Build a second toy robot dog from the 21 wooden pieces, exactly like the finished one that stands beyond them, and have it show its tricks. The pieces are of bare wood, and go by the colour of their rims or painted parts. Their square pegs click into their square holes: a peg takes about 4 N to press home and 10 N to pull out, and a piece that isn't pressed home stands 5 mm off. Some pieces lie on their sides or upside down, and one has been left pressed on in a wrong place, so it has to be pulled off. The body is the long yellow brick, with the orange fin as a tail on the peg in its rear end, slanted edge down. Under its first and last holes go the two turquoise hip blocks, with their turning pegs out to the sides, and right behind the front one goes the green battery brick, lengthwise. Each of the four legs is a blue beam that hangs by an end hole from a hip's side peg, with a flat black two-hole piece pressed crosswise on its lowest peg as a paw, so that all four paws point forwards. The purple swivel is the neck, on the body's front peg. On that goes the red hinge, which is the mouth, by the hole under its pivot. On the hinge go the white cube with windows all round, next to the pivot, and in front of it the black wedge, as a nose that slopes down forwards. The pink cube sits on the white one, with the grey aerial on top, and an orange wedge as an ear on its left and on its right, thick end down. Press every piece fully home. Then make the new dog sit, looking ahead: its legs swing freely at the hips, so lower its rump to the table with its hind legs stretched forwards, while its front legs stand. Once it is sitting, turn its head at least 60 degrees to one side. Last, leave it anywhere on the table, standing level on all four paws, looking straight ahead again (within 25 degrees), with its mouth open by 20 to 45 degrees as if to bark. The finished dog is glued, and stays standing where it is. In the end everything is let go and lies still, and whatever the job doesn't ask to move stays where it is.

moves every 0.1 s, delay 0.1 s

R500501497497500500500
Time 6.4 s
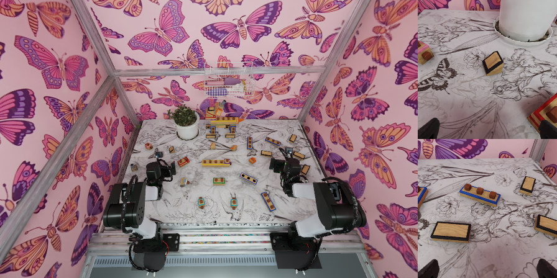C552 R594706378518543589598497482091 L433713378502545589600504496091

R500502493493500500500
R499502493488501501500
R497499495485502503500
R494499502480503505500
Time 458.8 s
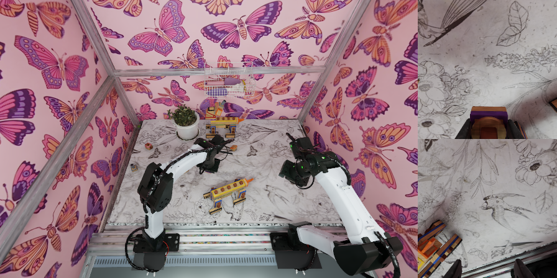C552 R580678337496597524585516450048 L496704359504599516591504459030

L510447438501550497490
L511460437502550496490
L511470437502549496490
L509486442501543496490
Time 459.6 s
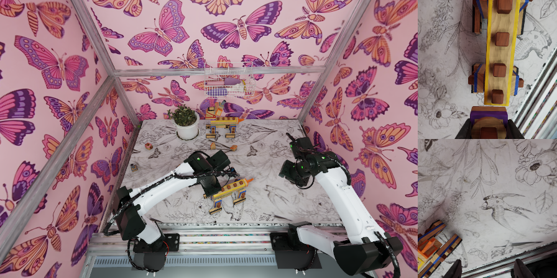C552 R580678337496597524585516450048 L502689326517598510532504405030

L505504495500503495490
L506497497500502495490
L506494497501502495490
L505494496500502495490
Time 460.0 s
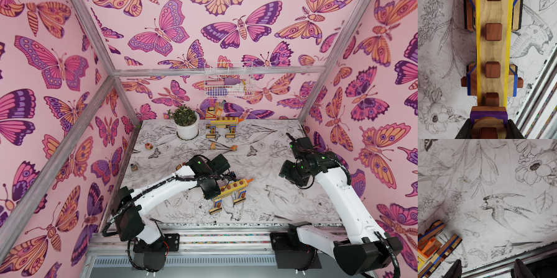C552 R580678337496597524585516450048 L501693325517598509529504404030

L505494496500501495490
L504494496500501495490
L504494496500501495490
L504494497500501496490
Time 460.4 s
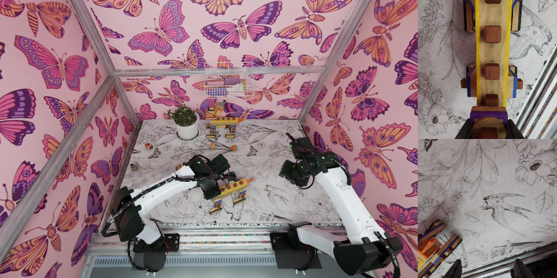C552 R580678337496597524585516450048 L502693325518598509529504404030

L503495498500501497490
L502497499
hold
hold
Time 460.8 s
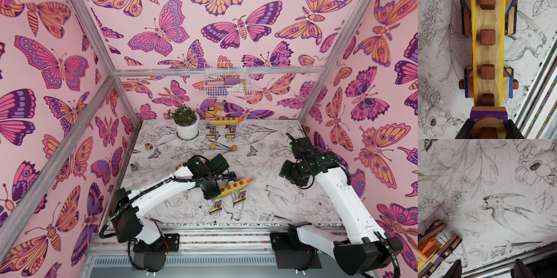C552 R580678337496597524585516450048 L502692324520598509528503404030

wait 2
L504499502
L508499504
L510499505
L511499506
L509502504
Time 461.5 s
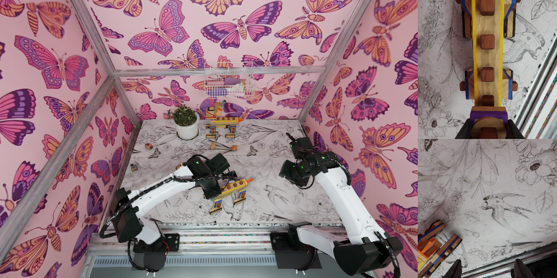C552 R580678337496597524585516450048 L503691325521597509528503404030

L506503503
L504503502
L504503503
L504503503
L504503502
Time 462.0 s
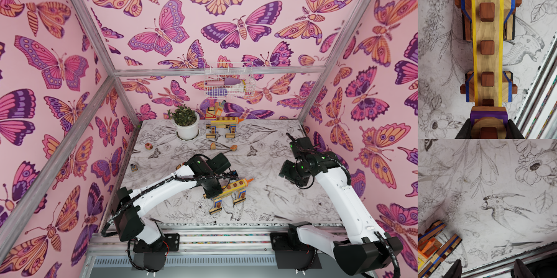C552 R580678337496597524585516450048 L504691325522597509528503404030

L503503502
L502501501
hold
hold
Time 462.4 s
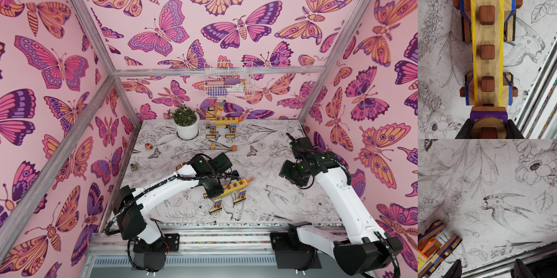C552 R580678337496597524585516450048 L505691326521597509527503404030

hold
hold
hold
L499502500
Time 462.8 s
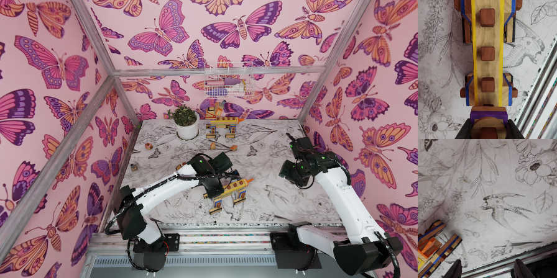C552 R580678337496597524585516450048 L506691326521597509528503404030

L498503500
L498503500
L498503500
L498503500
L498503500
L498503500
L498503499
L498503499
L498503499
hold
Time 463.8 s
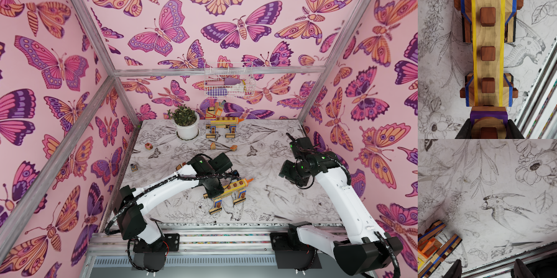C552 R580678337496597524585516450048 L505692326521597509528503404030

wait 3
L500502500499500501490
L500505500498500502490
L500507500498500503490
L500509500498500504490
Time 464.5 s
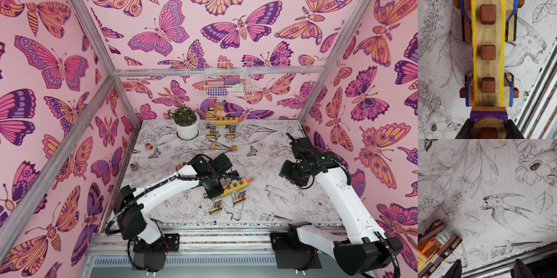C552 R580678337496597524585516450048 L505692326520598509528503404030

L500507500498500503490
L499505500
L499503499
L499502499
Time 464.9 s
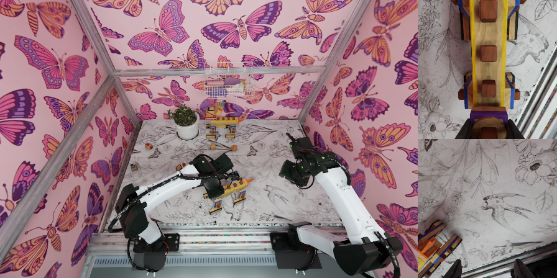C552 R580678337496597524585516450048 L505694326519598508528502404030

L499502499
L499502500
L499502499
L499502499
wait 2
L494509497498499504490
L490517494497497508490
L486521492495498510490
